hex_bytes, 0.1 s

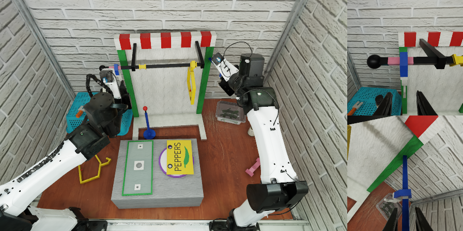R 207 467 576, -9 41 91, 71 -62 34, 23. L -191 452 495, -7 1 100, 100 0 7, 32. Camera 903, 1 78 62, 100 -1 0

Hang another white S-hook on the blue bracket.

8018017FB800800800BA47F47FA82D8067FB805A3F
